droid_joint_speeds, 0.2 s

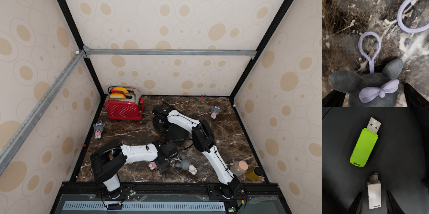R joints 43 143 123 -63 13 11, 401 17 21, 25 -8 -97, 49 -85 19, 35. L joints -61 94 51 -39 -9 0, 164 59 25, 21 -5 -98, -86 -49 -16, 88. Camera -139 71 893, 65 -1 -76, 0 -100 2

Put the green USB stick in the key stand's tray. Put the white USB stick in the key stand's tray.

[0.01, 0.05, 0.26, -0.31, 0.10, 0.05, 0.62, 0.00, 0.01, 0.01, 0.00, 0.00, 0.02, 0.14]
